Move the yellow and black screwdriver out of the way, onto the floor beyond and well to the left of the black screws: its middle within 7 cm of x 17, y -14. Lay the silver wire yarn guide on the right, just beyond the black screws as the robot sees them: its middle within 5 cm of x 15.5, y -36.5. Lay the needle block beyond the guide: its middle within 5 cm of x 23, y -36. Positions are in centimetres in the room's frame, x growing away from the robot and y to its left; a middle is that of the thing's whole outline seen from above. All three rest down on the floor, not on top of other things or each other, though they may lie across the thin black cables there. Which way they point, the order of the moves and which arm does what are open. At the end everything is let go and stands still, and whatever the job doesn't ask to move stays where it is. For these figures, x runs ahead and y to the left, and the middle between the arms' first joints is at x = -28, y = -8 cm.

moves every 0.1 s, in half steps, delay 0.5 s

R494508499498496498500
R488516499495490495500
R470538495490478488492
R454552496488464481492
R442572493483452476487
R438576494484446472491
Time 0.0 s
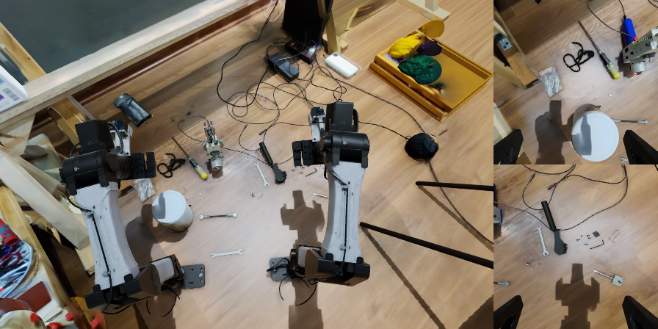C564 R546670342492589545599503511095 L420667331495588548600501509095

R437580496484440472487
R436584500482438471491
R438588501483438476487
R436590500482436478491
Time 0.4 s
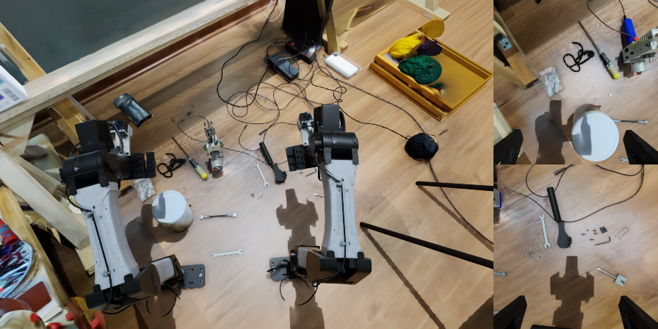C564 R538678341492593536596498527083 L420667331495588548600501509095

R435592498484434480487
R433592499484434482491
R431588497483432486487
R429582496482430488491
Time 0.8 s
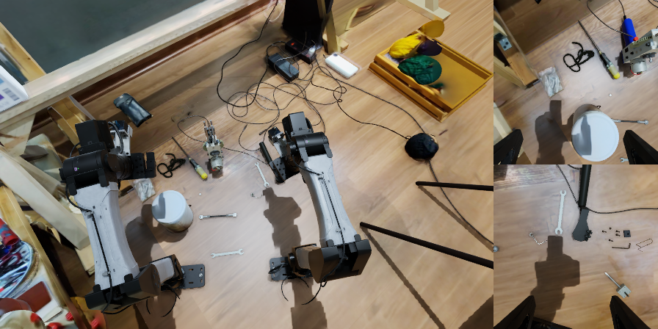C564 R527692339494597522582492556067 L420667331495588548600501509095

R431578495483432492495
R434576492483434494500
R453580492486448497500
R467582491488462499500
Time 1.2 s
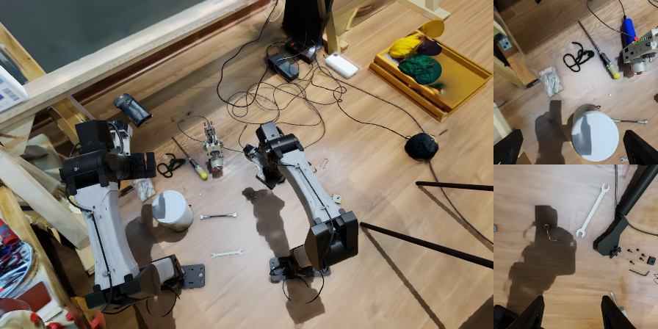C564 R516707338498600509558493581051 L420667331495588548600501509095

R481568492492478500500
R487552493495486503500
R489528495497492503500
R491514494497494503500
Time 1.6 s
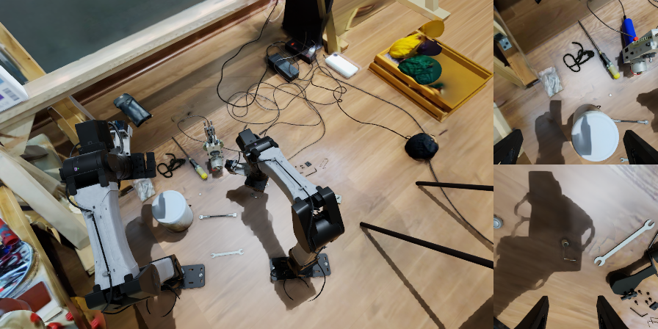C564 R506720339501600502530498595046 L420667331495588548600501509095

R492508492496494501500
R494508488494494501500
R495508485492496500500
R498508483492496500500
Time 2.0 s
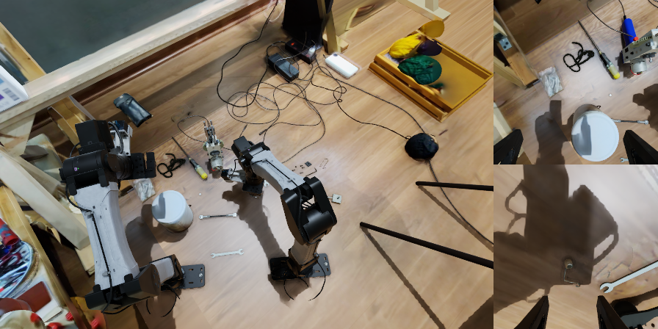C564 R504729339501600500523499597046 L420667331495588548600501509095

R498508483492496500500
R498508483492496500500
R498508483492496500500
R498508483492496500500
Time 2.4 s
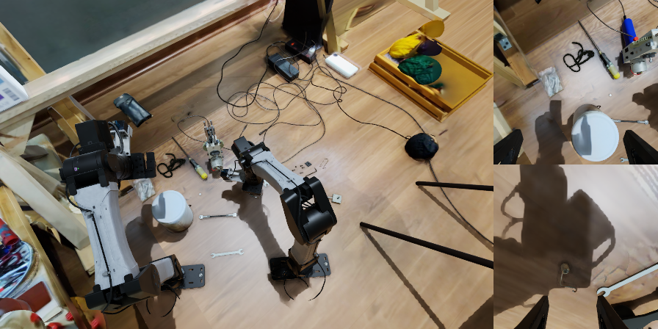C564 R504729340500600502522498598046 L420667331495588548600501509095

R498506483492496498500
R499504487494498499500
R501504488494498499500
R502504490494498499500
R502504490494498499500
R502504490495498497500
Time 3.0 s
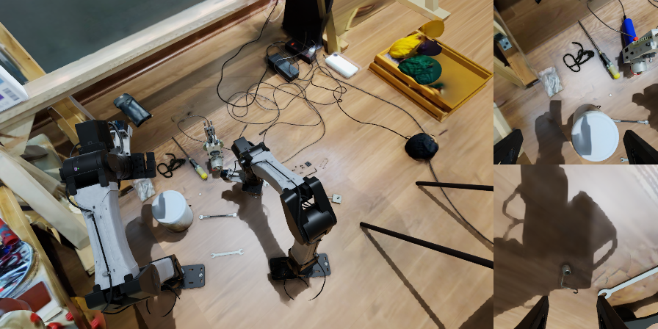C564 R503729339500600501521499598046 L420667331495588548600501509095

R502504490495500497500
R502502490
R502502490
R502500490
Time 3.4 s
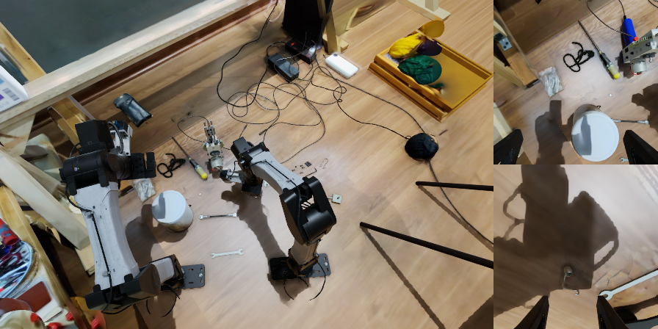C564 R503729339499600501521499598046 L420667331495588548600501509095

R504500491
R504500491
R504500491
R504500491
R504500491
R502500492
R501500494
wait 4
R498506500500498500500
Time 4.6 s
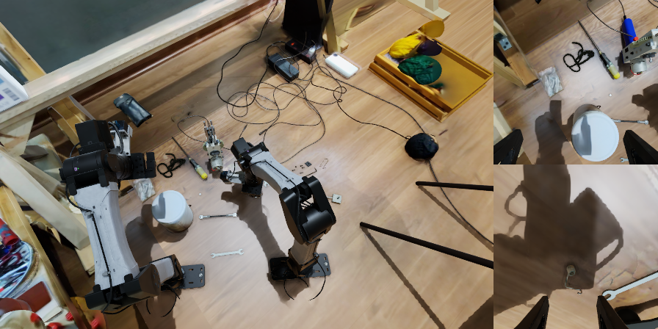C564 R503730338501600499520501598046 L420667331495588548600501509095

R496510499
R496512499
R496516499502496502500
R496520499
R496518501
R493518503
R491520504502496502500
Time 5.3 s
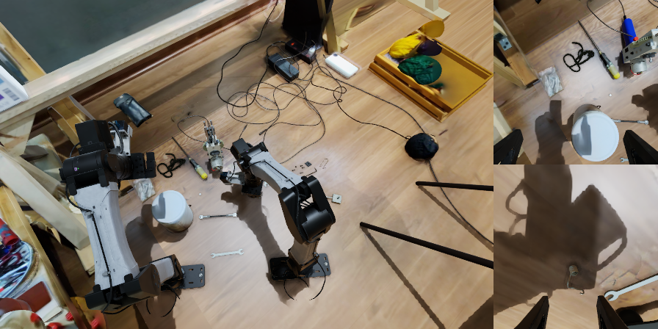C564 R503730337501600498520502598046 L420667331495588548600501509095

R493520503
R493520503
R495520503503496503500
R495518503503496503500
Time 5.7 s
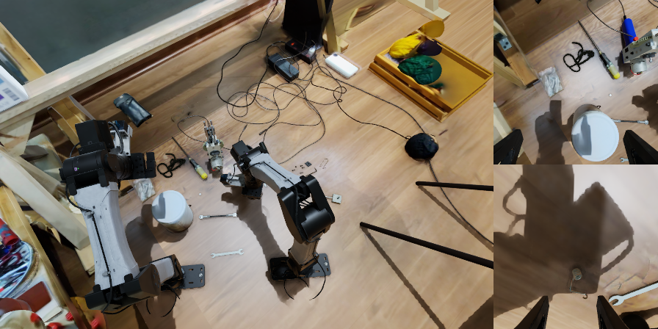C564 R503732337501600498519502598046 L420667331495588548600501509095

R495520503
R495522505
R495520505
R495520505
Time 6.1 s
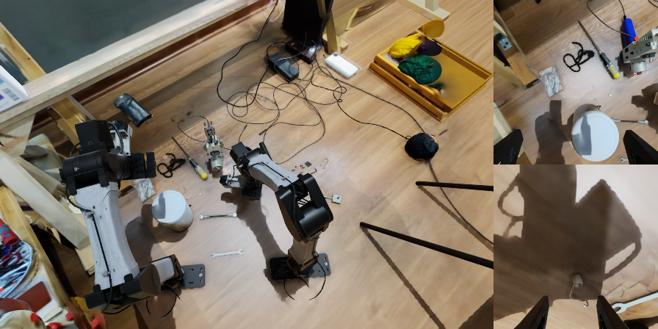C564 R503735337502600497519502598046 L420667331495588548600501509095

R495520505
R495520505
R495520505
R497522505
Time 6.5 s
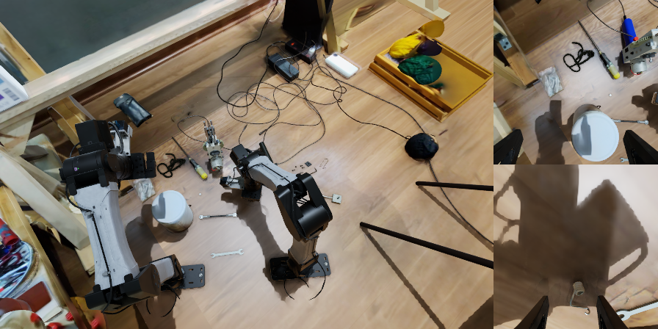C564 R503738336502600497518502598046 L420667331495588548600501509095

R497520505
R497520503
R500500500500500500500
R500500500
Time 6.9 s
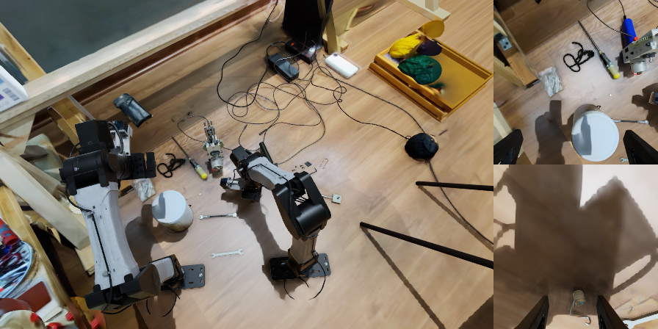C564 R503740336502600497518502598046 L420667331495588548600501509095

R500498502
hold
R497498503502500500495
R497498503502500500495
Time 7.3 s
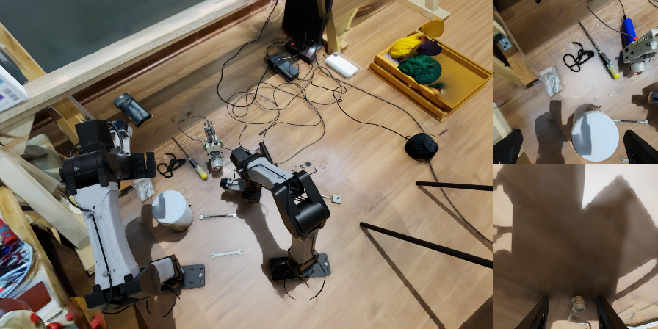C564 R503741336501600498518502598046 L420667331495588548600501509095

R497498503502500500494
R499498504502500500494
R499498504502500500494
R499498504502500500494
R499498504502500500494
R499498504502500500494
R499498504502500500494
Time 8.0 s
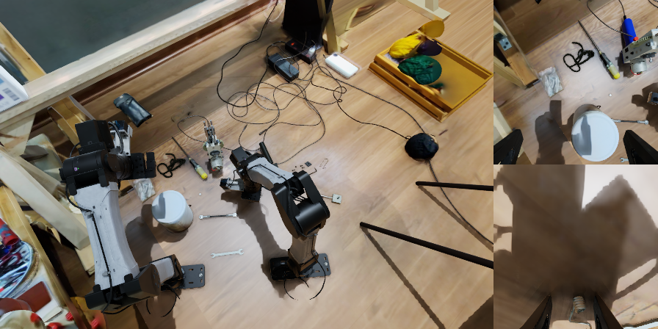C564 R502741336501600498518502598038 L420667331495588548600501509095

R499498504502500500494
R499500504502500500494
R499498504502500500494
R499498504502500500494
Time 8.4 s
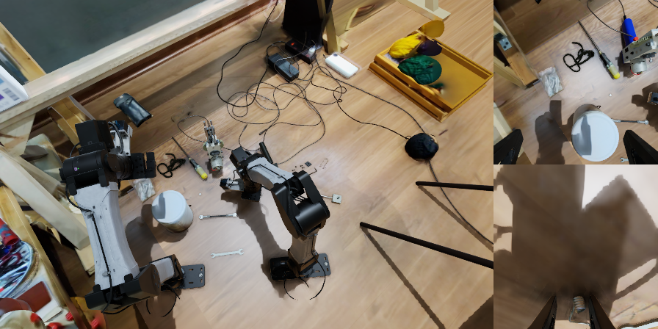C564 R502741336501600498518502598030 L420667331495588548600501509095

R499500504502500500494
R499500504502500500494
R499498504502500500494
R499498504502500500495
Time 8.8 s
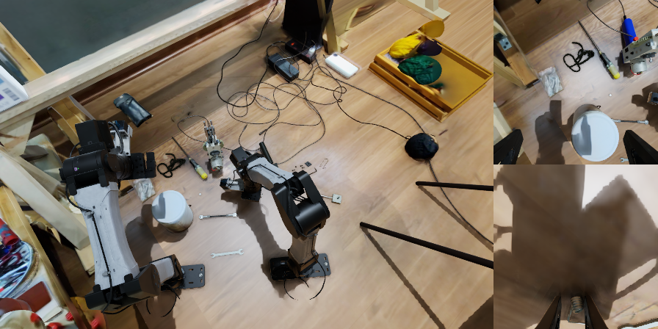C564 R502741336501600498518502598021 L420667331495588548600501509095

R499498504502500500495
R499498504502500500495
R499498504502500500495
R500484502502500500507
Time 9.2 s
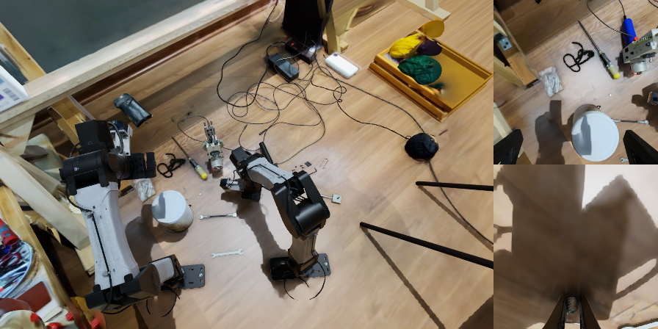C564 R502741336501600498518502598014 L420667331495588548600501509095

R500468502
R500436502
R500404502
R502406498
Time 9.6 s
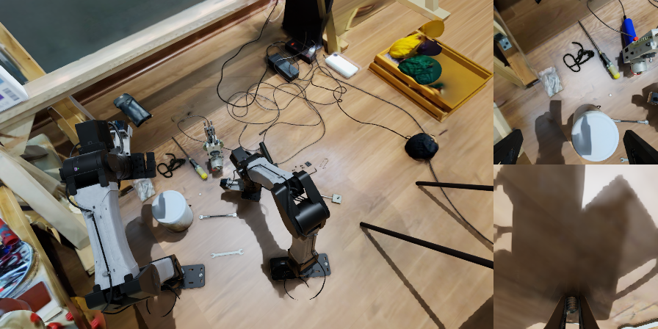C564 R502741336501600498518502598013 L420667331495588548600501509095

R508424490
R515462481495500497500
R515482481493500496500
R509488486
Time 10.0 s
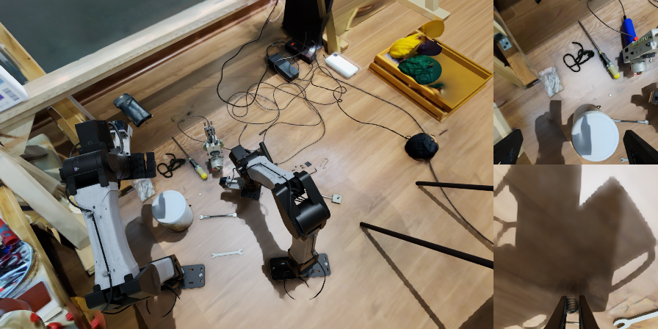C564 R501735338501600499518501598013 L420667331495588548600501509095

R506488493
R503488497
R503488497
R502488498
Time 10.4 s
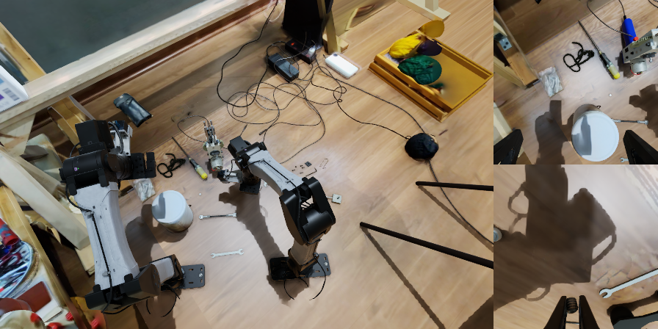C564 R502727338501600499518501598013 L420667331495588548600501509095

R502488498
R502488498
R502488498
R502488498
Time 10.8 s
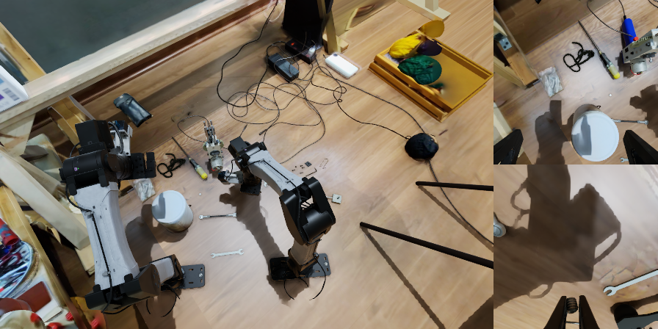C564 R502727337501600498518502598013 L420667331495588548600501509095

R502488498
R500490500
R500494500
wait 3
R508490510500504500500
R515480518500506498500
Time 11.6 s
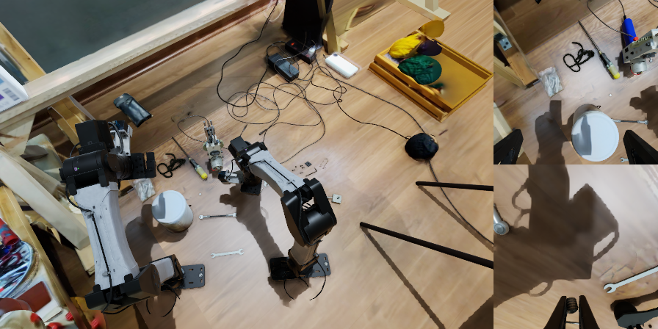C564 R502726337501600498518502598013 L420667331495588548600501509095

R536462543500514498500
R559454564499522496500
R585460587495530493500
R598476596492530492500
R603498599487530493500
R605510599487530495500
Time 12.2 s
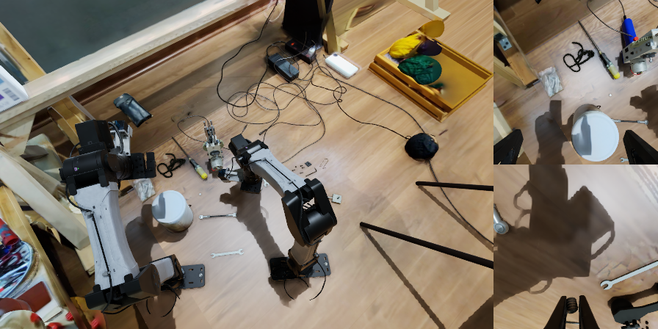C564 R503722340500600500520500598013 L420667331495588548600501509095

R603528601488528497500
R599544600490528500500
R592570594490526500500
R584590591491526502500
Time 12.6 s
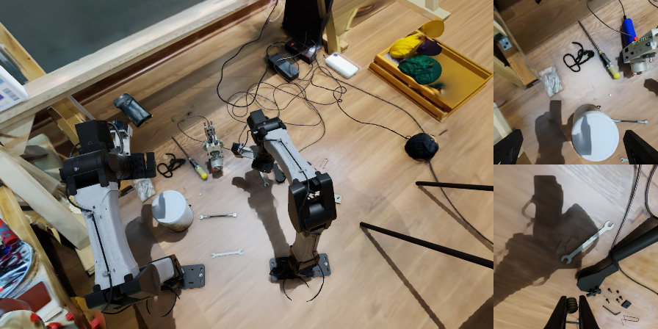C564 R517713358500600503539498592013 L420667331495588548600501509095

R562604569491522502500
R546608553493518503500
R523594534497510503500
R510580527502506502500
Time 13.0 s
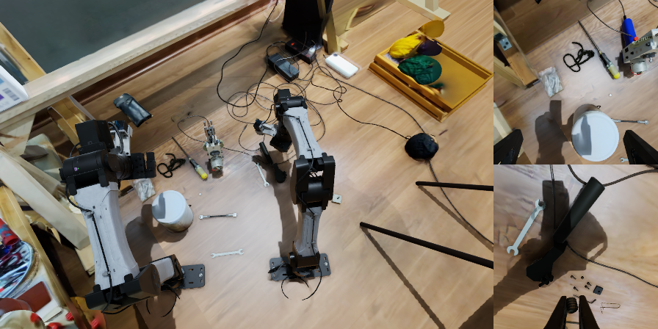C564 R534715377500600502555498584013 L420667331495588548600501509095

R502562519
R502560509
R501560504
R502560502495504503500
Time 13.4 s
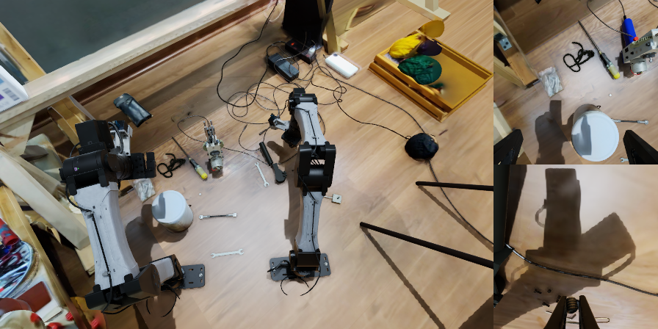C564 R544729385500600498562502578013 L420667331495588548600501509095

R502560500495504503500
R501562496493504503500
R501562494493504503500
R503560497494504501500
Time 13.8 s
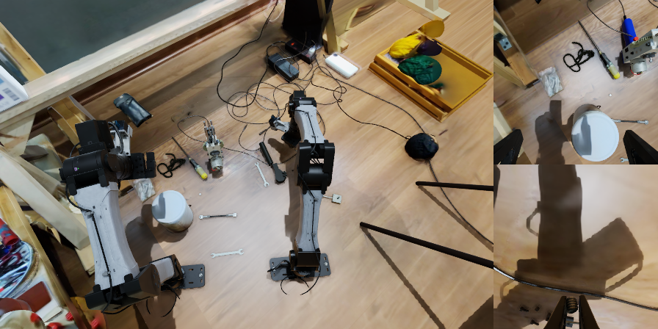C564 R544733387500600501562499578013 L420667331495588548600501509095

R503552497494504501519
R503546497494504501519
R501542494494504501512
R502542492493504503500
